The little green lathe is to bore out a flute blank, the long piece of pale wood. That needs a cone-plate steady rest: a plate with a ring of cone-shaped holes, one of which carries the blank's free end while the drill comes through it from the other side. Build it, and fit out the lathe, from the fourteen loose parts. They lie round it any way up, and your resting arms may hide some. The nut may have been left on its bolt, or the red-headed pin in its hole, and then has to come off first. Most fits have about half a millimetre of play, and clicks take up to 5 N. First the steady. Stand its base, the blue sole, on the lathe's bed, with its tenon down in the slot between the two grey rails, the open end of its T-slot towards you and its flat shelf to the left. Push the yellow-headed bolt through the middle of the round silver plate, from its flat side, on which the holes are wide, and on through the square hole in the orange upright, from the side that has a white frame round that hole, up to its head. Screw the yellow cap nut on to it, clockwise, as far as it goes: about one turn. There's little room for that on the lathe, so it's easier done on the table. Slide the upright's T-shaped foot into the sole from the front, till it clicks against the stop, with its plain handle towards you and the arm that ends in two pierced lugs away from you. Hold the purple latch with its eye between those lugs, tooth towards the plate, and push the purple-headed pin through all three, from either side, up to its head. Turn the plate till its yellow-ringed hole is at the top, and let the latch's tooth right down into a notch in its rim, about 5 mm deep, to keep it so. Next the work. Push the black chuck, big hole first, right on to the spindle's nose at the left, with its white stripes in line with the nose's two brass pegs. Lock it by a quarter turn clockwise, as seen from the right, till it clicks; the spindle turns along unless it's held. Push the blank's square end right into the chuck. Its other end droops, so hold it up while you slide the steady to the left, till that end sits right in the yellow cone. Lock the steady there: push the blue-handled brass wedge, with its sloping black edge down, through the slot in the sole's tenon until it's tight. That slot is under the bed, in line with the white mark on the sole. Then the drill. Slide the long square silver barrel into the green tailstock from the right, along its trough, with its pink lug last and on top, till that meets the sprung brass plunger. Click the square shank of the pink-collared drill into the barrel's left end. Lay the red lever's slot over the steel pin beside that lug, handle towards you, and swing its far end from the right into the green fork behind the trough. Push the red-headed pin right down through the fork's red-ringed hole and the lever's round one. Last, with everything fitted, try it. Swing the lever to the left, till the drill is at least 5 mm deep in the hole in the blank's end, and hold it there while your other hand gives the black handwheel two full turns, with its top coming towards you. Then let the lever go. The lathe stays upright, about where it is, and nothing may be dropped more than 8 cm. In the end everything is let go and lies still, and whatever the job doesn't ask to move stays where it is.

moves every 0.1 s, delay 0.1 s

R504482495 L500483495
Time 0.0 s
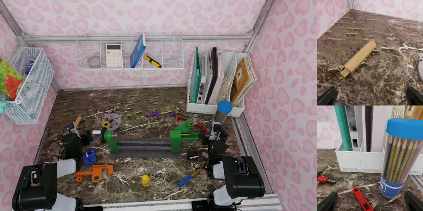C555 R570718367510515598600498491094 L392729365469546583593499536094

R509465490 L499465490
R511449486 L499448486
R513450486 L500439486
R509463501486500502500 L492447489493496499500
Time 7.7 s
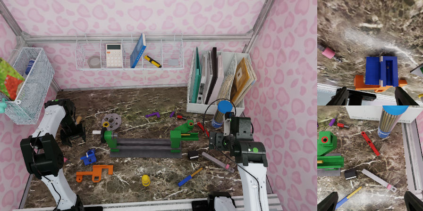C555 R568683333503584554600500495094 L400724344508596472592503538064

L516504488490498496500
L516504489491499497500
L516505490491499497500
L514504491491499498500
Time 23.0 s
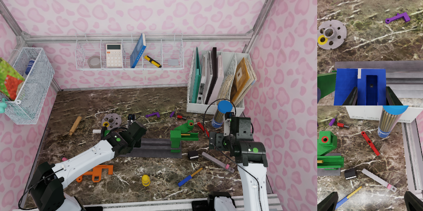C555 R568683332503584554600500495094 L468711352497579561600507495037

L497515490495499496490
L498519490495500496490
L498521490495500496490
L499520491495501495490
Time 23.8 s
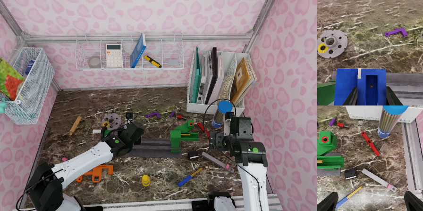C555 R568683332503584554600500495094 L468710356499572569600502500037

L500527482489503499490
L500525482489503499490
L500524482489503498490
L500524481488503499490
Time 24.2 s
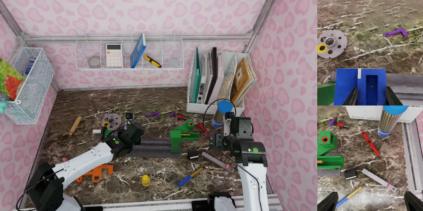C555 R568683332503584554600500495094 L468711357499571570600502500037

L499525481488503499490
L499524481488503499490
L500523481488503499490
L502518484490503498490
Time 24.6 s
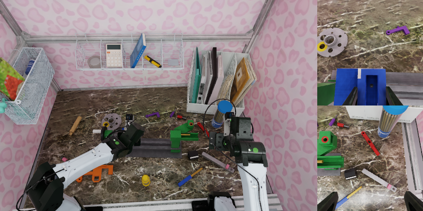C555 R568683332503584554600500495094 L467713355498573568600503500037

L504511489492502497490
L505506492495502497490
L504503496497501497490
L503501498
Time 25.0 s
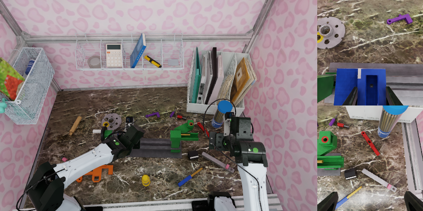C555 R568683332503584554600500495094 L467717352500578563600502498037

L502500499
hold
hold
hold
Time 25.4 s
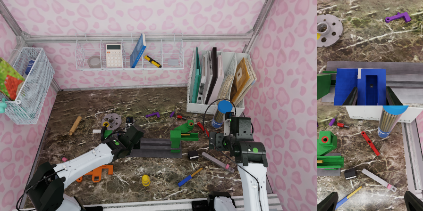C555 R568683332503584554600500495094 L468717352501578562600500498037

L500500500500501501490
L501501500
L501503499499501501490
L501504499498501501490
L501505499497501501490
L501506498497501501490
L501507499
L501508500
L501509501
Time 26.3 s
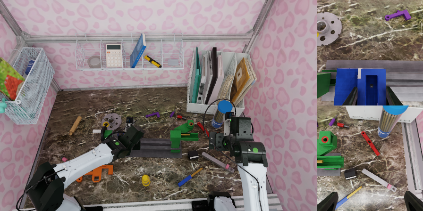C555 R568683332503584554600500495094 L468718351502579561600500497037

L500510501
L501510501
L501510502
L502510502
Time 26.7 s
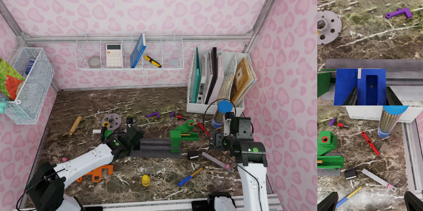C555 R568683332503584554600500495094 L468719350501580560600500497037

L502511503
L502512503
L502512503
L502511503
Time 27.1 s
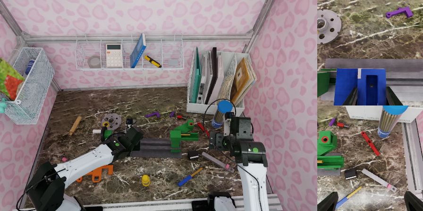C555 R568683332503584554600500495094 L467720350502580560600500497037

L502510503
L502509503
L502509503
L502509502
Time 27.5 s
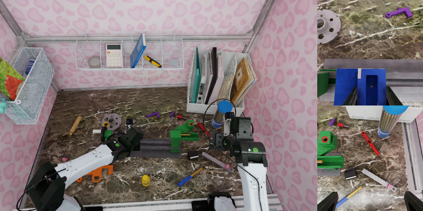C555 R568683332503584554600500495094 L468720351502579561600500497037

L501508501
L500504501
hold
hold
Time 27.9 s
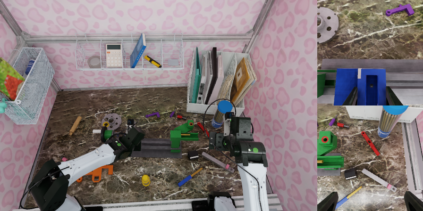C555 R568683332503584554600500495094 L468722351502580560600500497037

hold
L500504500
L500507500
L500510500
L500511500
L500511500
L500510500
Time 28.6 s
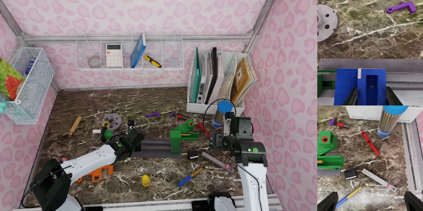C555 R568683332503584554600500495094 L468725351501580560600501497037

L500507500
L500507500
L500508500
L500507500
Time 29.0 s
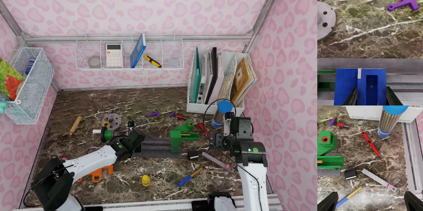C555 R568683332503584554600500495094 L468727351501580560600501497037

L500508500
L500508500
L499507500
L499505500
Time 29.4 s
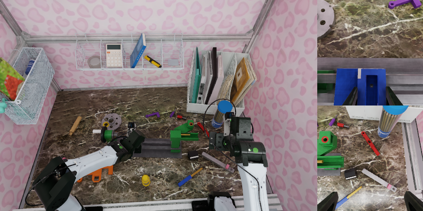C555 R568683332503584554600500495094 L468730351501580560600501497037

L500502500
hold
hold
L500501500500501501522
L500501500500501501522
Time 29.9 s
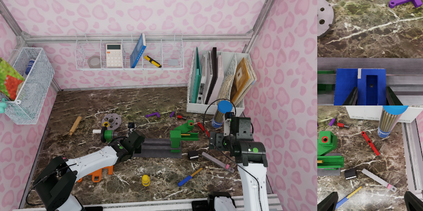C555 R568683332503584554600500495094 L468730351501580560600500497037

L500501500500501501520
L496504497498500502500
L495505495497500503500
L495505495497500503500
